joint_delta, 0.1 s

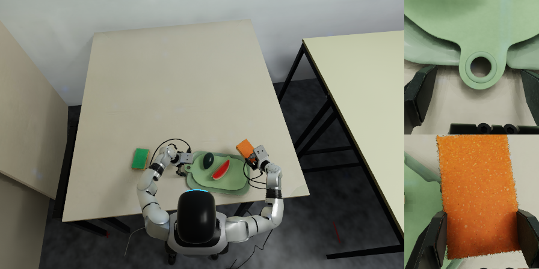R joints -22 -60 1 11 30 39 47, 368 -244 107, 70 43 -57, 55 -83 6, 60. L joints -59 34 -54 35 -9 13 -75, 327 70 21, -5 -52 -85, -100 8 0, 82. Camera -132 -14 1154, 50 1 -87, 4 -100 1

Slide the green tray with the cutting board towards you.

R567507395422560527437488 L477422483515510536519500
